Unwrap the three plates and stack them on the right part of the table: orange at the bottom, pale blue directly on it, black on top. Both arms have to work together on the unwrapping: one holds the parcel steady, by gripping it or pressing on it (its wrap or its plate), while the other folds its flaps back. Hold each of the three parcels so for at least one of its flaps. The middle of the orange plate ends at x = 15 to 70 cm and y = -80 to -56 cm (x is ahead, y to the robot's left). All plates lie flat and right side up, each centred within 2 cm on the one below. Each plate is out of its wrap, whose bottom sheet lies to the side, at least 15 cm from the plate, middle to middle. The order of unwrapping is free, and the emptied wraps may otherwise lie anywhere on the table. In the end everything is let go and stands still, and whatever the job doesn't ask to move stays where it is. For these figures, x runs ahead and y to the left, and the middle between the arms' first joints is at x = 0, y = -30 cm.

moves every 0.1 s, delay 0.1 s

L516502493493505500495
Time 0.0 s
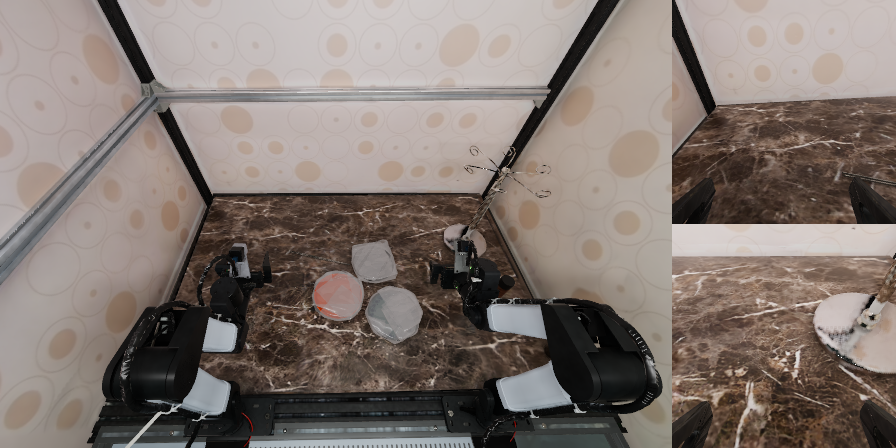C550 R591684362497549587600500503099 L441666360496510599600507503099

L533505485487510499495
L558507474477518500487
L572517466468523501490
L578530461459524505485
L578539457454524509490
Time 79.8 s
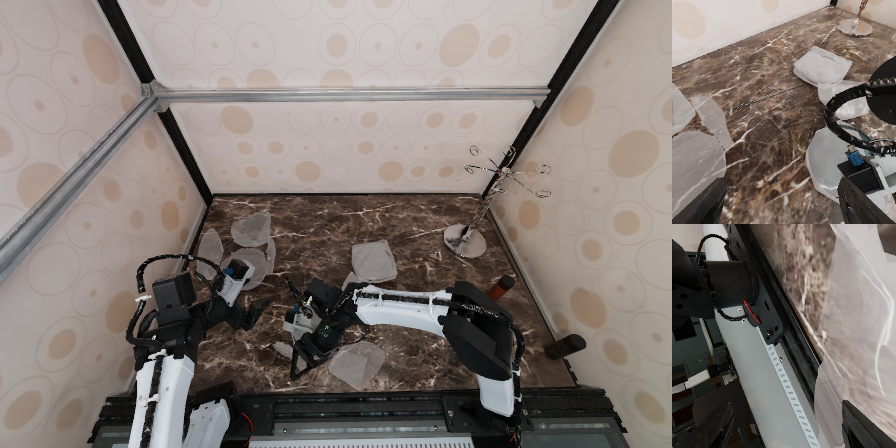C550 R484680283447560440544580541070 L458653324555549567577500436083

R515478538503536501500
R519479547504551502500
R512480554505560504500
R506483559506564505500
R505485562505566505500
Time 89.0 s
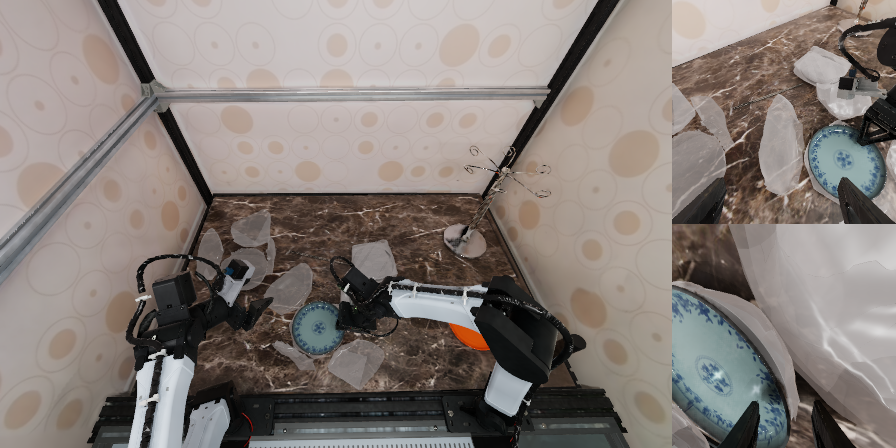C550 R508696315460591499591540500034 L458653324555549567577500436083

hold
hold
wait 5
R501501499499500499466
R501501499499500499466
R501500500499500500488
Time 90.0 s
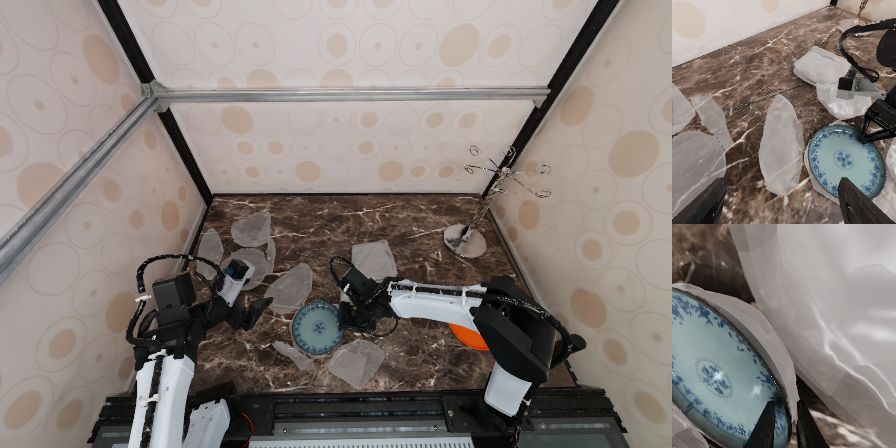C550 R507696315458591499591542499005 L458653324555549567577500436083

R503501499
R504501499
R504502499
R503492500
R501483501500499500497
R501465502500499501497
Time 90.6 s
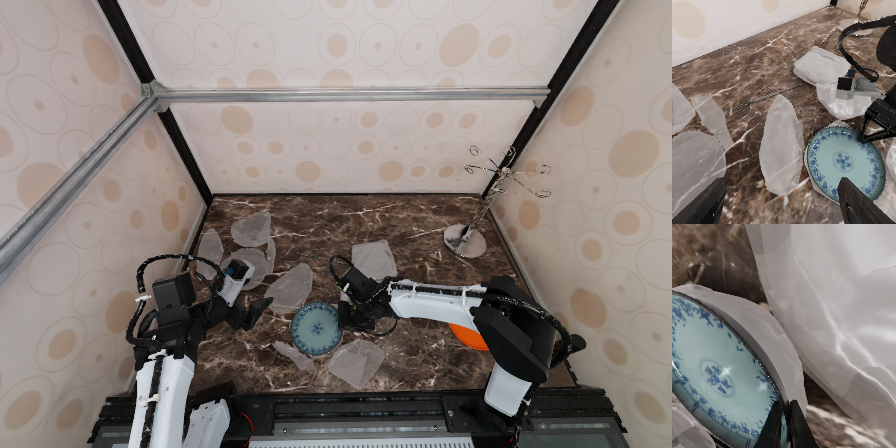C550 R507695315459591498591541499005 L458653324555549567577500436083

R500450502501500503497
R507437502502501505497
R511428503503502509497
R534441503504505510497
R555459502504508509497
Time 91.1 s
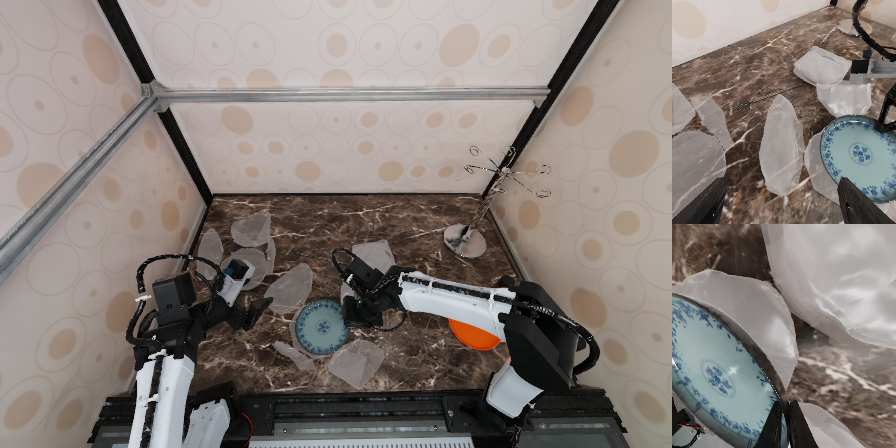C550 R514681314461592498592539496004 L458653324555549567577500436083

R572479497503510507497
R576490493501510506497
R572491495502509507497
R570490496504508508497
R569490496505506508497
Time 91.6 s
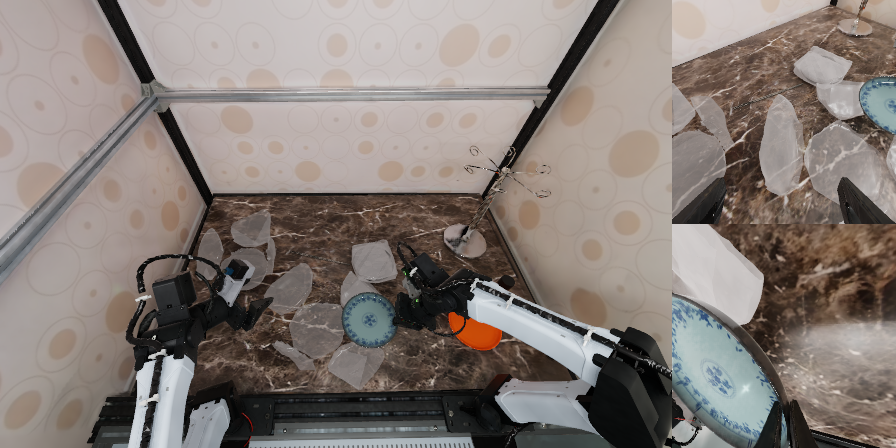C550 R549679313463593505590538477004 L458653324555549567577500436083

R569492494505505508497
R569494493505503507497
R569495491505502506497
R568495491506500506497
R568496491507499506497
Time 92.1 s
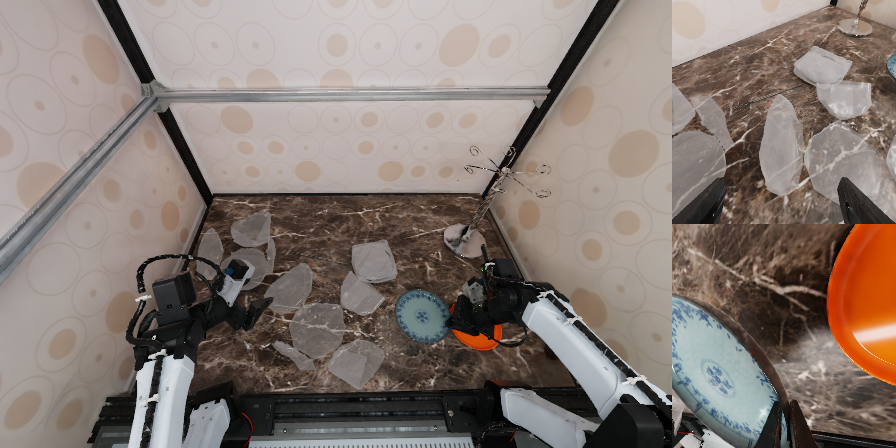C550 R585680311463592513582539457004 L458653324555549567577500436083

R567496493507498505497
R569493498509498504497
R562490504512497502497
R556491505512497500497
R532491505510496500497
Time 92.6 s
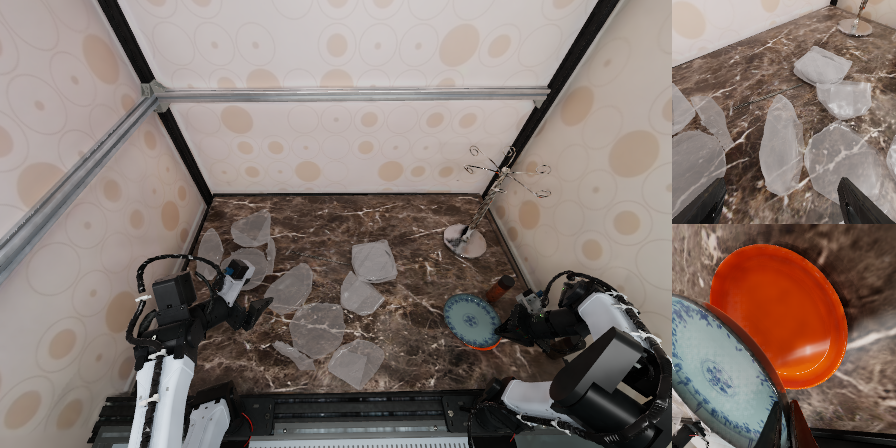C550 R615682308461590517575543449004 L458653324555549567577500436083

R513491506508495500497
R500491506507496500497
R498491506506498500497
R499491507505499500497
R499491507505500500497
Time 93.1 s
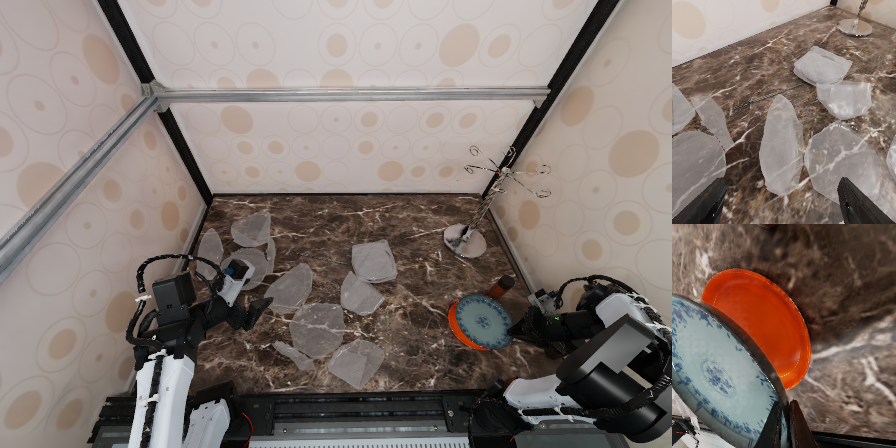C550 R618682307460590518577543453004 L458653324555549567577500436083

R500491507505500500497
R499492506505500500497
R499494505504500500497
R499496503
R500498502
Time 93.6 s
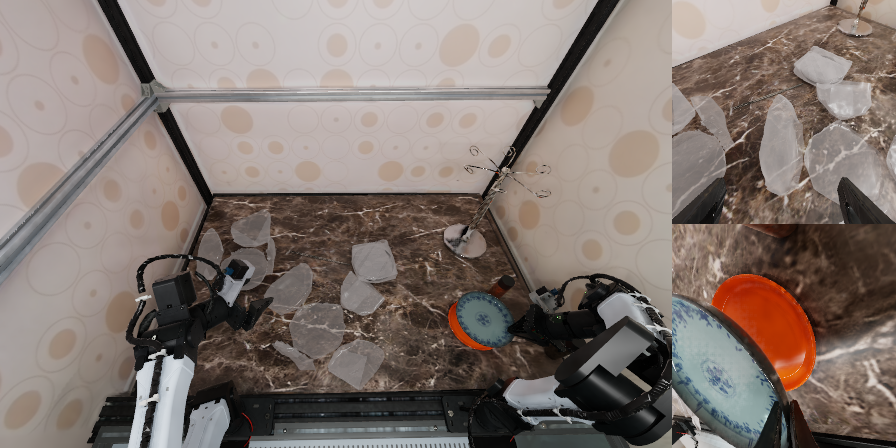C550 R618680309460589521577545455004 L458653324555549567577500436083

hold
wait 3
R500510500
R500519500
R500526501
R500530501
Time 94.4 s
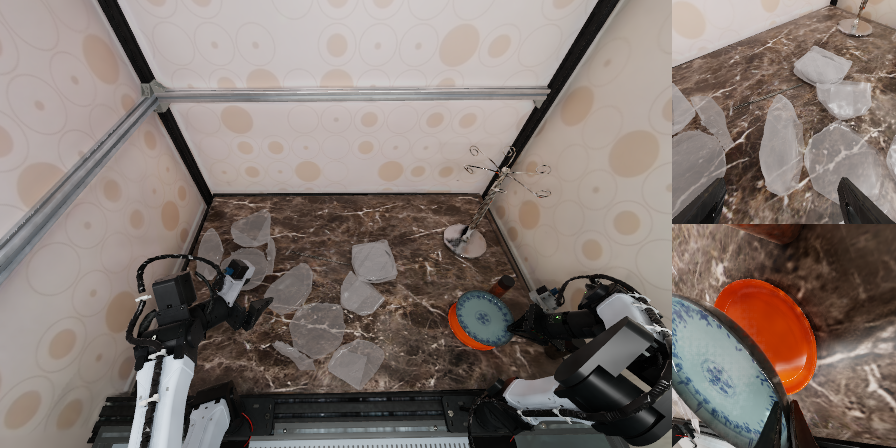C550 R618682309461589522577545456004 L458653324555549567577500436083

R501529502
R502528503
R502526503
R502526503
R501520502 L514504507499500502500
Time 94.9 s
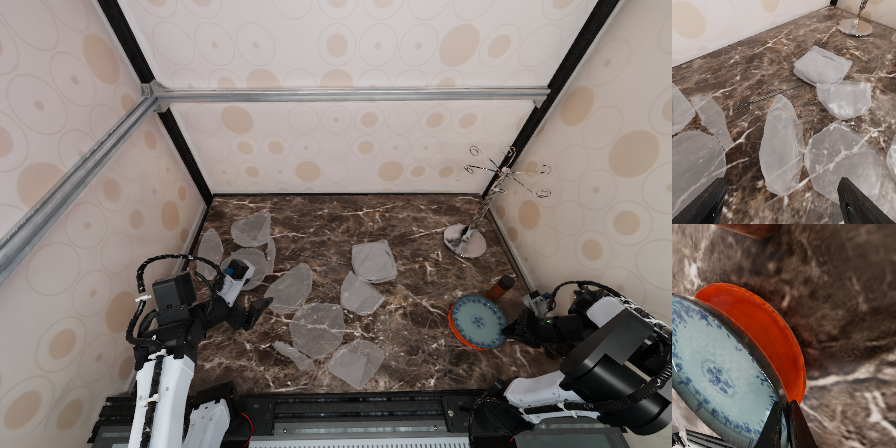C550 R619690310461589522578545456004 L458653324555549567577500436083

R499515501 L528508514497501503500
R498510500 L546513526495501505493
R497509498 L550515538494496506493
R494507498498501502497 L553516547494492508492
R491506499498501503497 L553510554497489508500
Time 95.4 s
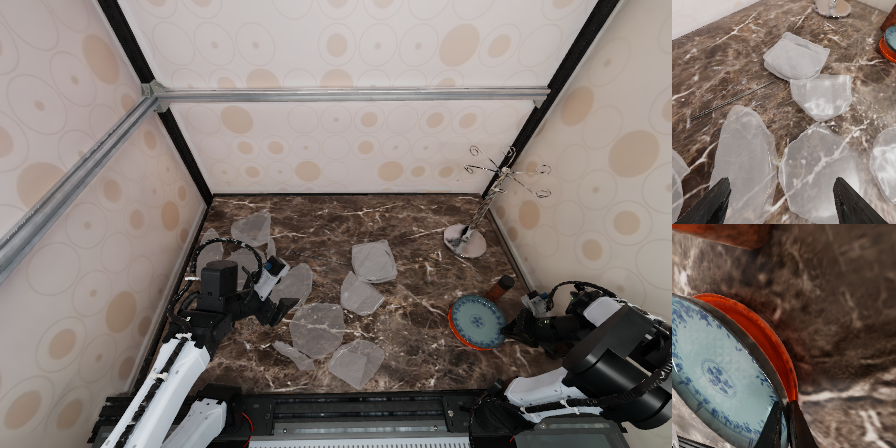C550 R619691311462589523578545457004 L480663328560563550567495426074

R490504501498501502514 L555499559502489507494
R491502502499501502513 L558493561504490506500
R493502501499502501526 L561493559503491505495
R496502499499502501516 L562498556501493505500
R502493495498502500508 L562503551500494505495
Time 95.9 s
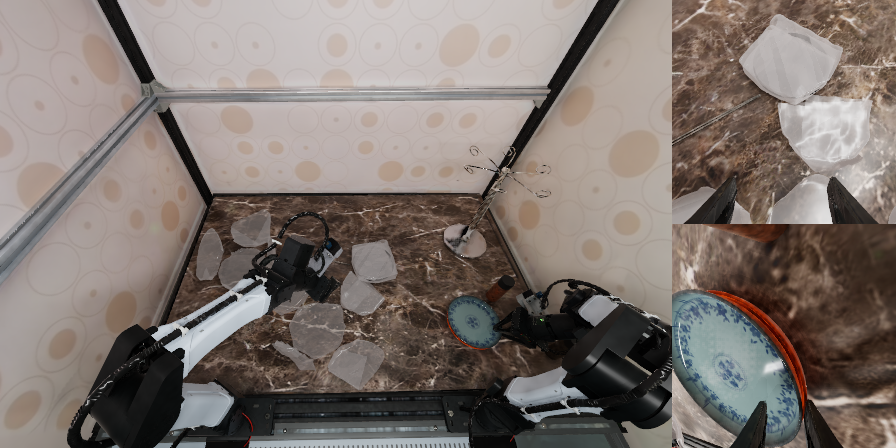C550 R616691312459588523577547457032 L506670346550574546569498428066

R507485493 L562506547498495506500
R511469492 L553507538497496506500
R513457492 L543508531496496506500
R509452490 L521506518497496505500
R504453487497499500500 L506504509498496504500
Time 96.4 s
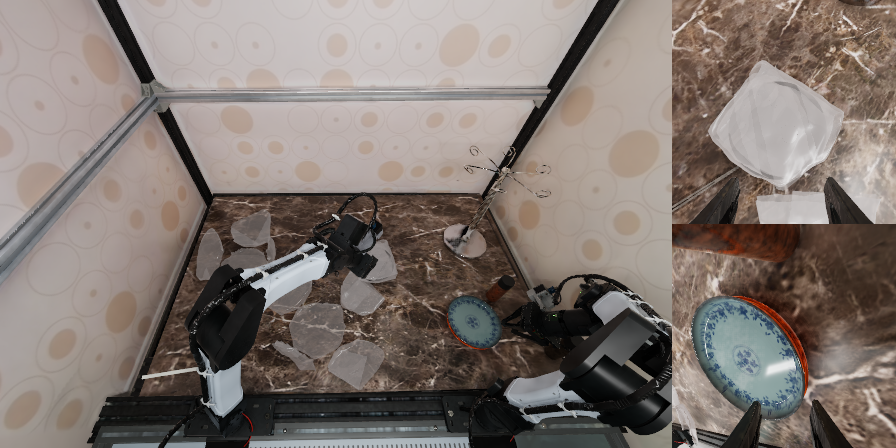C550 R621679313461589525577546456032 L529673360546578543569499428063

R498471486496499502500 L496502502499496504500
R496486487495499502500 L497499503500497503500
R495498488495499502500 L499498504501498502500
R498500491496499500500 L501497504
R501501494497499499500 L501499503
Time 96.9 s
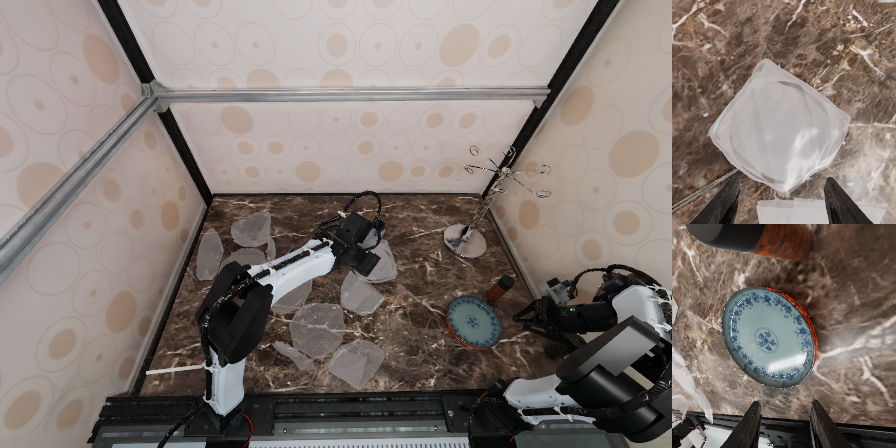C550 R620672311459588524576548456032 L528673361543579544571500430063

R502501494
R503501495 L500502500
R503501496
R503501498
hold
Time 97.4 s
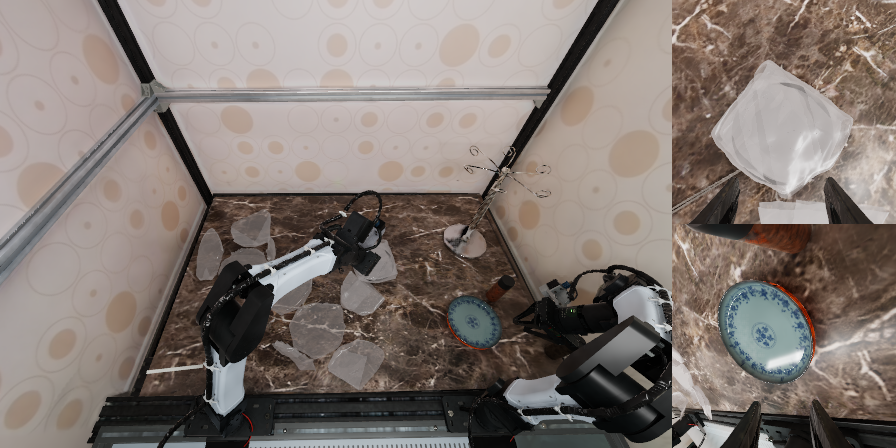C550 R620672309459589521577546456032 L528674361542580544571501430063

hold
hold
hold
L509508508
L517517517
L525528524
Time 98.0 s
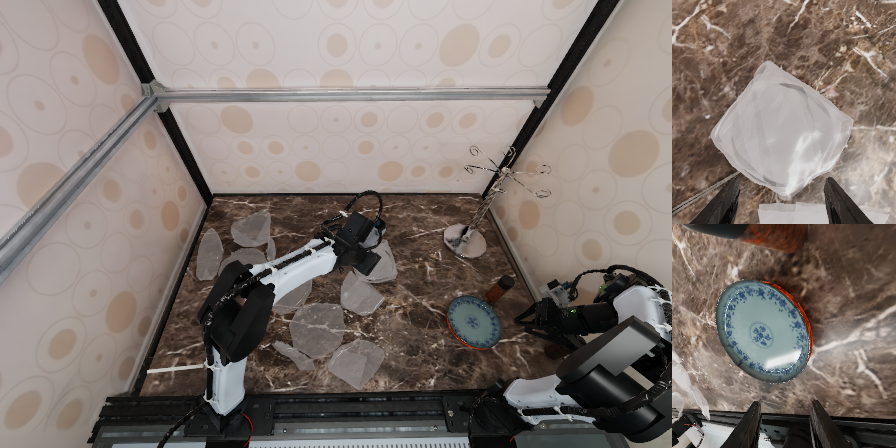C550 R621672309460589521577546456032 L530676363542580543571501430063

L527534526
L519531519
L512524512502499497500
L506519507503499497500
L504519506503499497500
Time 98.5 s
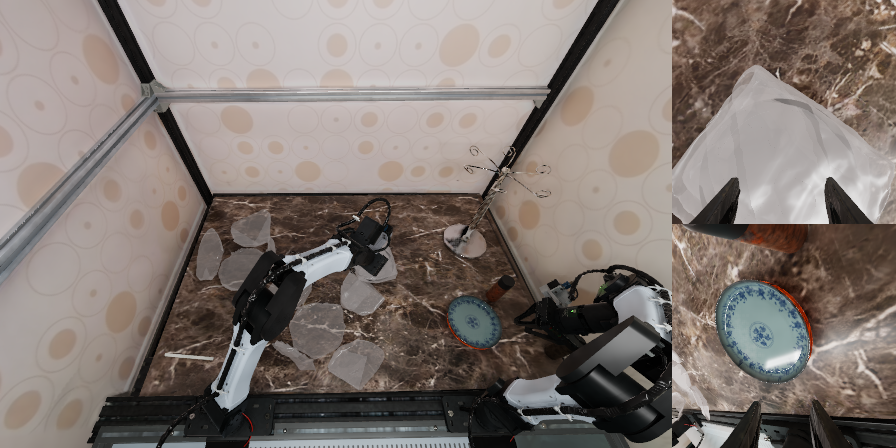C550 R621672309460589521577546456032 L537688369542580543571500430063

L501520502
L499518500
L497515498
L496516496
L495517496498500502500
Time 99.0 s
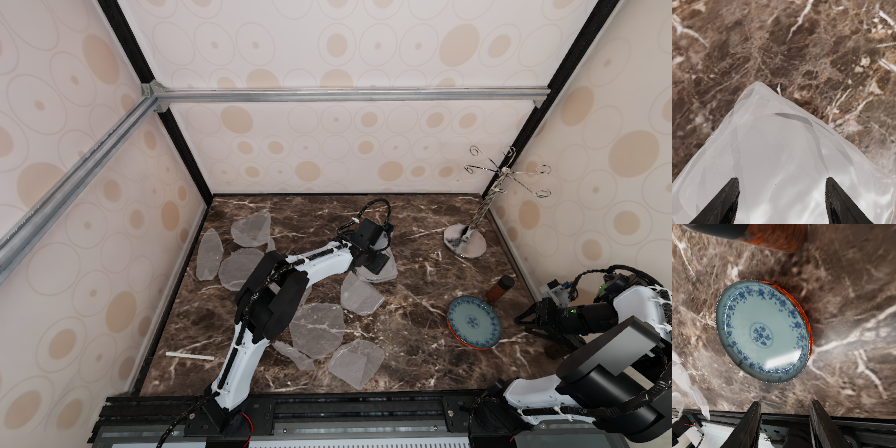C550 R621672309460589521577546456032 L538689371544577545572500430063

L495517495498500503500
L505516492497500503500
L516514489497500503500
L528512485497500503500
L537510481497501502500
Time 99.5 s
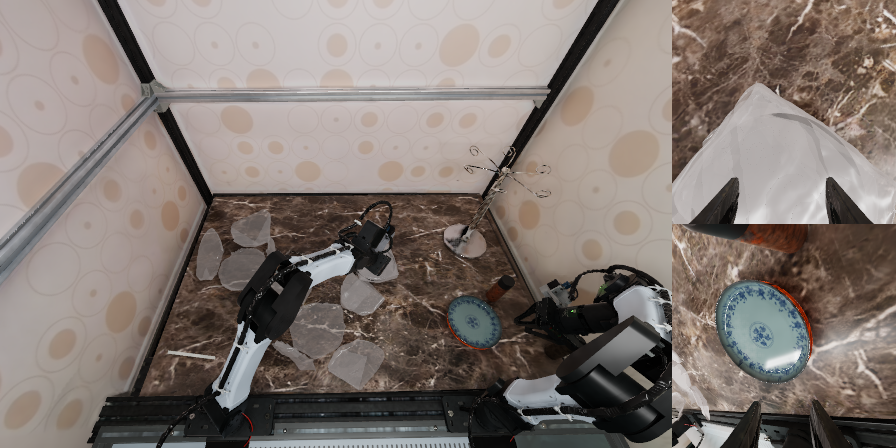C550 R621672309460589521577545456032 L542690371544576548572502431063

L538512478496501503500
L535512477495500504500
L530512480494499504500
L526513481494499505500
L513513485494499505500
